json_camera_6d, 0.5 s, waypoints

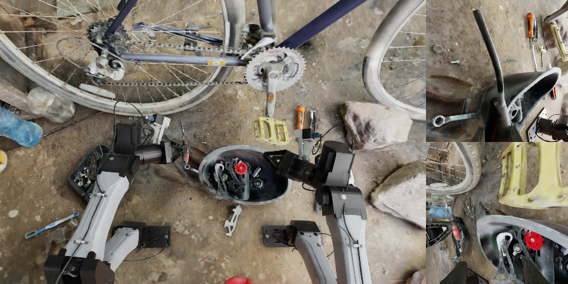R 172 46 721, -66 -31 69, 63 26 73, 52. L -99 23 774, 75 -10 66, 66 -4 -75, 22. Camera 910, 1 -31 -95
{"right": {"position": [0.172, 0.046, 0.721], "rotation": [0.404, -0.914, -0.022, 0.634, 0.262, 0.728], "gripper": 0.052}, "left": {"position": [-0.099, 0.023, 0.774], "rotation": [-0.103, -0.994, -0.038, 0.657, -0.039, -0.753], "gripper": 0.022}}

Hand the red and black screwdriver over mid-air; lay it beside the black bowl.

{"right": {"position": [0.095, 0.053, 0.698], "rotation": [0.349, -0.912, 0.217, 0.233, 0.308, 0.922], "gripper": 0.061}, "left": {"position": [-0.046, 0.031, 0.723], "rotation": [-0.156, -0.971, 0.179, 0.265, -0.216, -0.940], "gripper": 0.000}}
